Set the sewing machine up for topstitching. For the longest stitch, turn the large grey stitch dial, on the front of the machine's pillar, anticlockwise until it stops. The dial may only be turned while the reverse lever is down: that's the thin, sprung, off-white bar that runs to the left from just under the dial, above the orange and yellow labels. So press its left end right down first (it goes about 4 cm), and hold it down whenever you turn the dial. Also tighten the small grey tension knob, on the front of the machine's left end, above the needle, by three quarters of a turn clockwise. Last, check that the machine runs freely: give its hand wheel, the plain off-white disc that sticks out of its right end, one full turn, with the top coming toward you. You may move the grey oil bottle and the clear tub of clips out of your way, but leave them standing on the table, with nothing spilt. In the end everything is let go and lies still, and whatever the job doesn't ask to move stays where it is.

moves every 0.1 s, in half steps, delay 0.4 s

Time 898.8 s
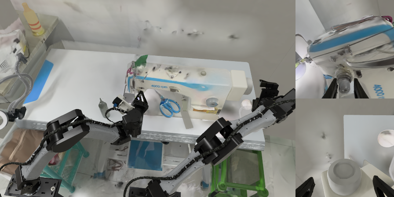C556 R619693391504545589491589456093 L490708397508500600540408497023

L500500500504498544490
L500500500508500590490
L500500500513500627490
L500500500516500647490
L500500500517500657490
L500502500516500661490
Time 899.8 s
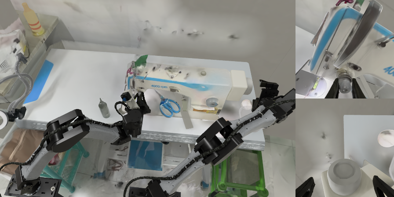C556 R619693390504545589491589456093 L491705397509499600595469491023

L500502500517500667490
L500502498516500665490
L500502498512500621490
L498502500508500576490
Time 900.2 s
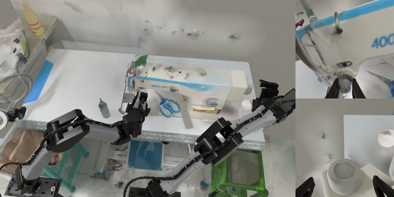C556 R619693390504545589491589456093 L493704397511499599589545491023

L498502500503500540490
L498502500503500520490
L500502498501500510520
L500502498501500504520
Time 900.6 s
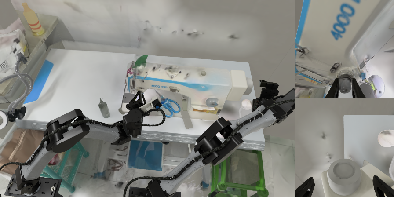C556 R619693390504545589491589456093 L494705397512500599544590495023

L498502498500500500515
L498502500
hold
hold
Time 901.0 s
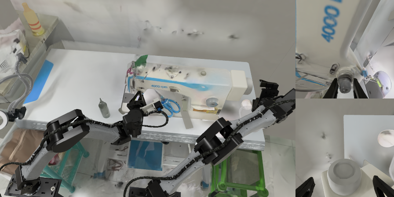C556 R619693390504545589491589456093 L495705397512500599536593495041

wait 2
L498502500496500454500
L498502500490500409500
L498502500487500373500
L500500498484500353500
L500500498483500345500
L500500498482500339500
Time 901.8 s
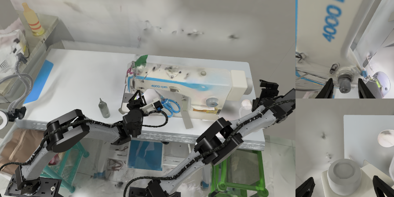C556 R619693390504545589491589456093 L494705397512500599549587494041

L498500500482500337500
L498500500482500337500
L500500500482500337500
L500500498482500337500
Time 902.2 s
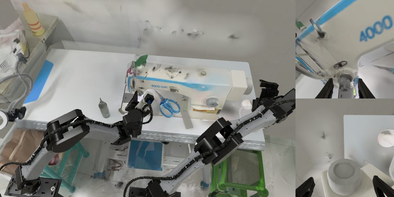C556 R619693390504545589491589456093 L492705397511499599596524490041

L500500498482500337500
L498500500482500337500
L498500500488500383500
L500500500492500428500
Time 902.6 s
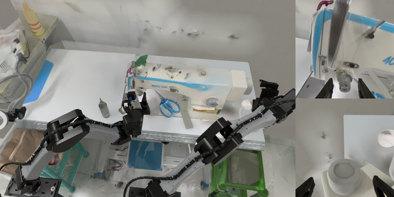C556 R619693390504545589491589456093 L491706397509499600590457492041

L500502498495500464500
L500502498498500484500
L500502500499500492500
L498502500
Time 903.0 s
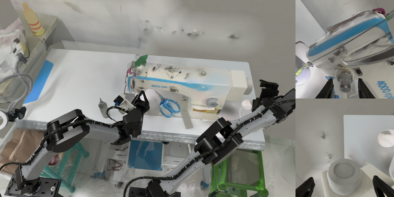C556 R619693390504545589491589456093 L490707397508500600546411496041

hold
hold
hold
L500504498499500504469
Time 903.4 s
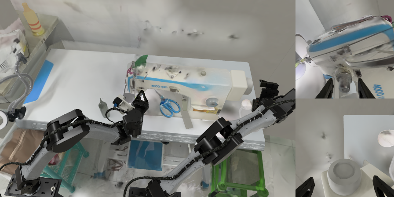C556 R619693390504545589491589456093 L490707397508500600539408497041

L502504498499500504469
L500504498499500504483
L500500500500500502488
L500500500500500502488
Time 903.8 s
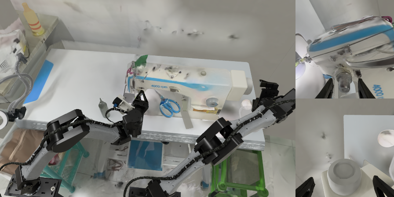C556 R619693390504545589491589456093 L490708397508500600538408497028

L500500500500500502488
L500500500504500548490
L500500500508500592490
L500500500513500627490
L500500500516500647490
L500500500517500657490
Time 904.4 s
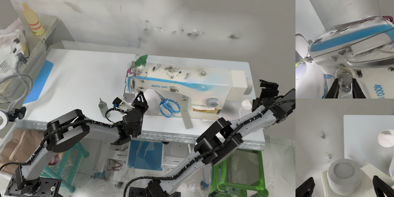C556 R619693390504545589491589456093 L490708397508500600542409497023

L500500500516500663490
R497506506498500500500 L500500500516500665490
R494514515496500501500 L500502500516500665490
R493518523492502501500 L500502500517500667490
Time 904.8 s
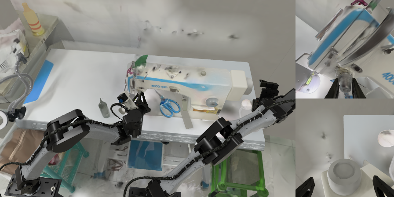C556 R619693390504545589491589456093 L491706397509499600587451492023

R490522534486502502500 L500502500517500667490
R491526540482502500500 L500502500517500667490
R495532539480502501500 L500500500517500667490
R490542532478504503500 L500502500512500621490
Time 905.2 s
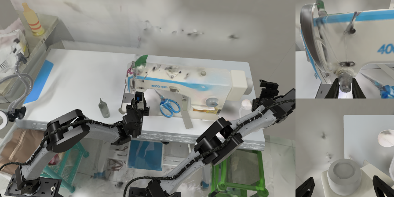C556 R619693391504545589492589455093 L492704397510499599596526490023

R483550524478504505500 L500502500509500578490
R480550519478504505500 L500502500503500540490
R480542517482504504500 L500500500501500520490
R489536512486504502500 L500502500501500510520
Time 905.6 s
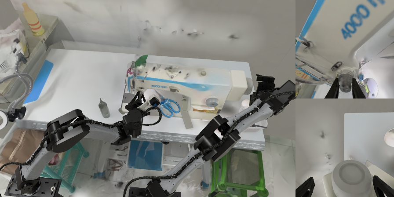C556 R617692398504550587493587451093 L494704397512500599552585494023

R499530506490504501500 L500502500501500506520
R504528501492504503500 L500500500501500504515
R504526499492504503500
R504526499492504503500
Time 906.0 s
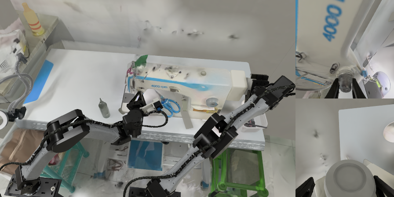C556 R613696400504555583492583445093 L495705397512500599537593495027

R504526499492504503500
R502522502494502503500
R500518502
R501506504
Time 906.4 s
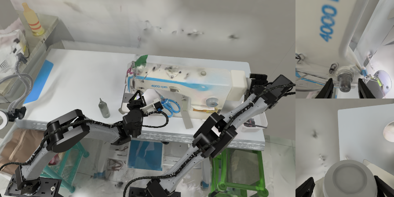C556 R613696400505556583492583444093 L495705397512500599535594495042

R499494504
R501490504
R500494502
R500496500
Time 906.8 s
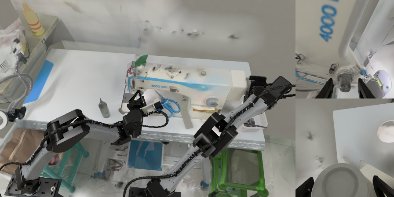C556 R614700400504559581489581442093 L495705397512500599535594495042

R500496500
hold
hold
hold
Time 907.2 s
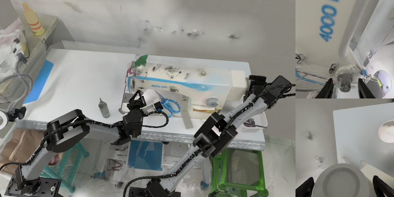C556 R614699401504559581490581442093 L495705397512500599535593495042

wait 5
R500496500502500500478 L498500488
R500496500502500500478 L497502476
R498496500516498498482 L493500461
R495498497528498498490 L495490446
R495496497546496498491 L492476439
R497496496556496496491 L489464437501498494500
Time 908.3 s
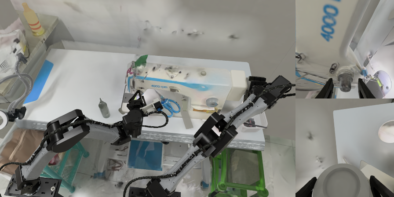C556 R614699401505558582491582443074 L494706396512500599535594495042

R496496499562494496490 L484442442505496489500
R494496501566492495490 L481426446506494485500
R494496499562490496490 L480426454506494485500
R494496499560488496490 L480434458504494487500
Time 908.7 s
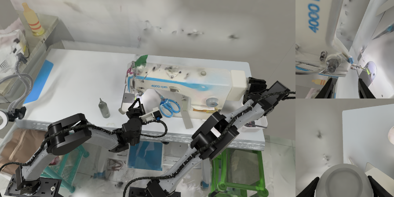C556 R614698401506540592492592461074 L494713387515504599529595492042

R494498499544488494490 L484444474505494489500
R494498499527492494490 L486452488503494490500
R495500497514496496490 L489456495503494490500
R495502497508496497490 L490458497503496492500
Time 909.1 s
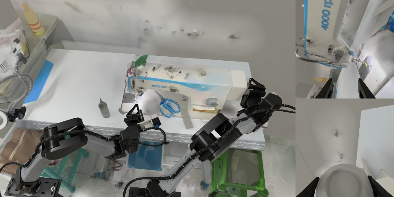C556 R614698401506511599494599490074 L492708379515502599531595493042

R497502496506496497490 L492458497503496492500
R497502496504496497490 L494456499503496492500
R496502499 L496460499503498494500
R494502499 L498474498
